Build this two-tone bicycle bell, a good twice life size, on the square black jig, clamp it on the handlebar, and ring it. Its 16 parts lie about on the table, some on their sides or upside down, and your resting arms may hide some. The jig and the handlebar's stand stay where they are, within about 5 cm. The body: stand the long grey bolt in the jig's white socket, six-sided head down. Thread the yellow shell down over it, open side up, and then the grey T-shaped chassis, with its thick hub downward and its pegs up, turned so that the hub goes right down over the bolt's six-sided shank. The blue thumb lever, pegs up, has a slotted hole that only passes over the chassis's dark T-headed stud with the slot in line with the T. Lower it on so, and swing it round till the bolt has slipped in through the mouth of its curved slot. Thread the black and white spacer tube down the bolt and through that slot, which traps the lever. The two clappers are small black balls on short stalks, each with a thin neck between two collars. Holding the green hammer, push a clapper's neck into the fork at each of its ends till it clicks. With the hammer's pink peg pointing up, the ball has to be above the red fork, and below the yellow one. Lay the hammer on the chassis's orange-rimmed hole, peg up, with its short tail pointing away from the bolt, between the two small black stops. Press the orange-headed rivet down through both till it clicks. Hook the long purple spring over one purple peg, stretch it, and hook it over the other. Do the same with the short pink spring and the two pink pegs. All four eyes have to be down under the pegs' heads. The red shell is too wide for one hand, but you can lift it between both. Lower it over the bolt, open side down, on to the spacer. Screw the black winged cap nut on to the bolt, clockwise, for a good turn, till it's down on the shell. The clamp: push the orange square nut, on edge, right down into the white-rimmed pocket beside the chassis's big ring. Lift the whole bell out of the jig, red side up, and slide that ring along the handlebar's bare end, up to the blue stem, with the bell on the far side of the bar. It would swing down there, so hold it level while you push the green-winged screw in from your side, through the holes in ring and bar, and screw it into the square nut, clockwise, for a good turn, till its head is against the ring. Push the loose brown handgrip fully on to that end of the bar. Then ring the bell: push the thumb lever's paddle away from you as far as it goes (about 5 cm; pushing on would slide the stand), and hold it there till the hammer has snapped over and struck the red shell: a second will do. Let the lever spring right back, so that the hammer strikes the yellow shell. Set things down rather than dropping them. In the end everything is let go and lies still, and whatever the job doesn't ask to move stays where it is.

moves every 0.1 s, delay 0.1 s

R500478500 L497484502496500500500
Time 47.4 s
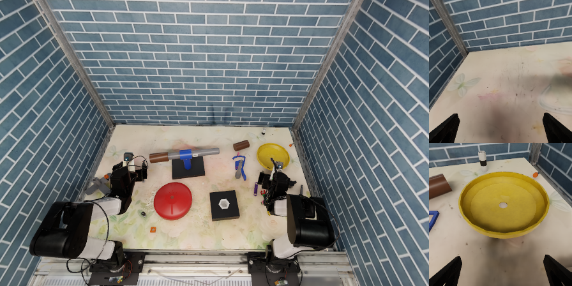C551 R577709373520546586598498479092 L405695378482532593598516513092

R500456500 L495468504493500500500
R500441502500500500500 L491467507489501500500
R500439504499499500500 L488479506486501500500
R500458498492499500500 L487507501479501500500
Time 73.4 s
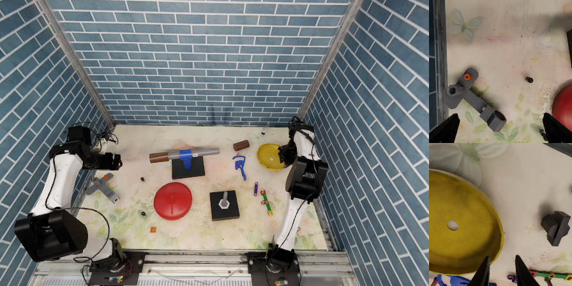C551 R592704384501600499536499407028 L391676362500592540600500500092

hold
hold
hold
hold
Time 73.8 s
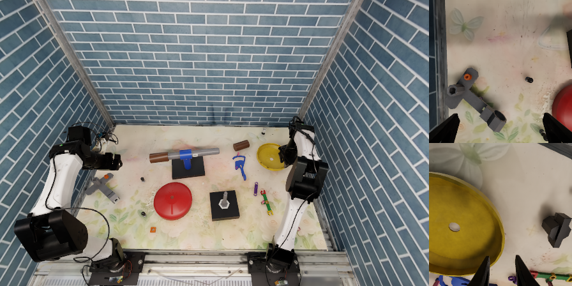C551 R592704384501600500536499407028 L391676362500592540600500500092

R499514498
R499527498501500500500
R499529497
R500521499
R502510505503500499500
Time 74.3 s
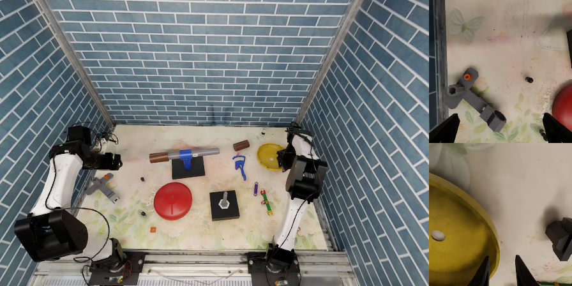C551 R592712382500600497536498407028 L391676362500592540600500500092

R502509504
R501507501
R500507498
R500505497499500500473
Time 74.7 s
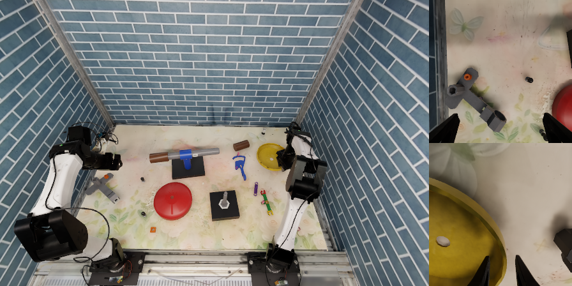C551 R592713384501600501536501407028 L391676362500592540600500500092

R499505496499500500473
R499505495499500500491
R499504495
R499504495
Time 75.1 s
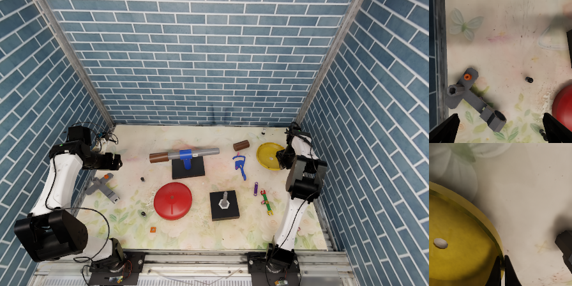C551 R592714384501600502536501407003 L391676362500592540600500500092

R499503495
R499494495
R499484495
R499474495
R499465496
R500469498
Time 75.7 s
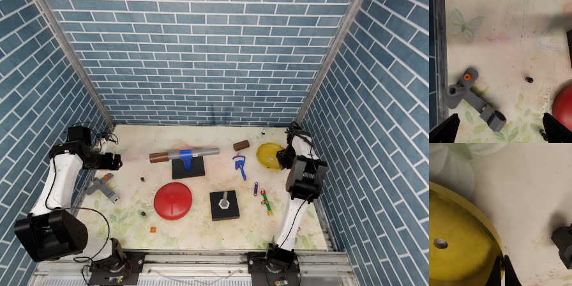C551 R592711384501600500536500407003 L391676362500592540600500500092

R500478497
R499487495
R499488496
R500487498
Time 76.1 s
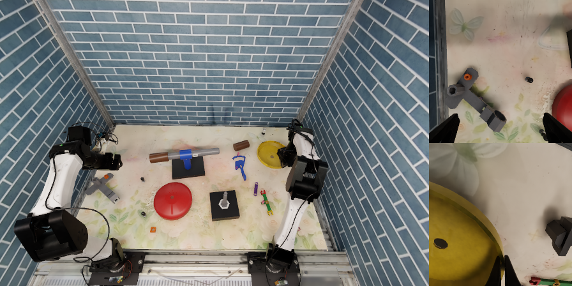C551 R592708383500600499536499407003 L391676362500592540600500500092

R500487499
R500488500
R501488501
R501489502
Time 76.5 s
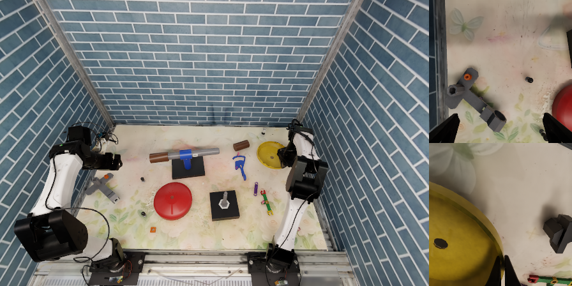C551 R592708383500600498536498407003 L391676362500592540600500500092

R501491502
R501493502
R501497500
hold
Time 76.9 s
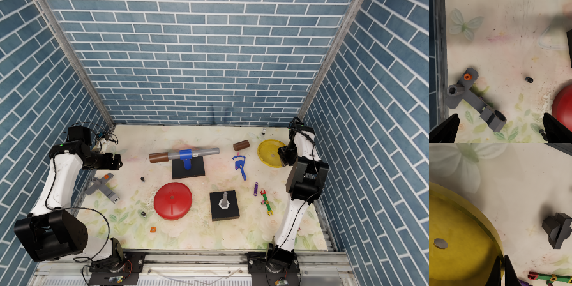C551 R592705383501600501536500407003 L391676362500592540600500500092

R501502500
R501502500
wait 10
R489483491499492500498
R478465482499485500498
R469450473499478500498
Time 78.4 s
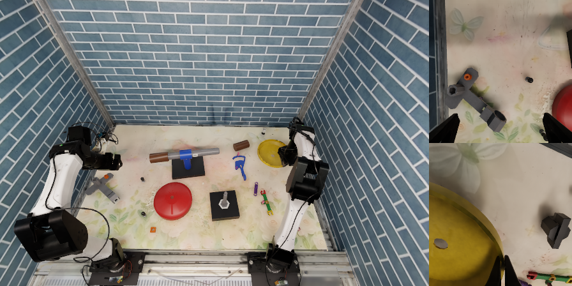C551 R592704383501600500537500407003 L391676362500592540600500500092

R461441468500474500498
R459447465499472500498
R461458462497471500498
R463470461496472500498
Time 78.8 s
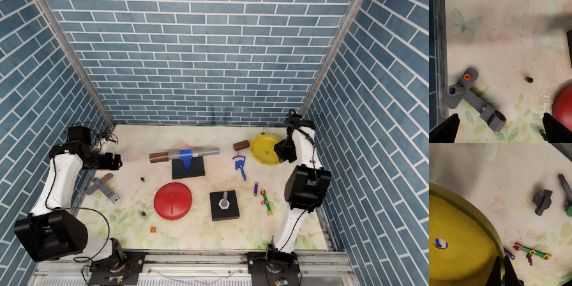C551 R581685376502600505558503419003 L391676362500592540600500500092

R463477461497472499498
R464479463499473499498
R465480466501473499498
R476487476501480500498
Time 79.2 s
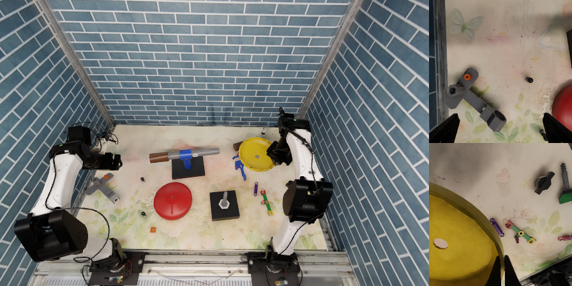C551 R569675366502600507578503437003 L391676362500592540600500500092

R476490477500480499498
R474492476498479499498
R477496479497482500498
R474494476499480500498
